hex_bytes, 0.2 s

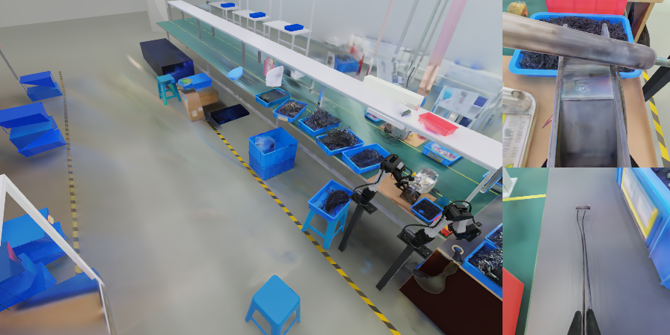R 1596 1601 1048, 77 50 39, 43 4 -90, 2. L 1302 1567 1443, 45 55 -70, -83 -2 -56, 39. Camera 1645, 0 67 74, 100 0 0

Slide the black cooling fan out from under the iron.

9187E37338487987C1FFF8007F48008107FE7E6BA7
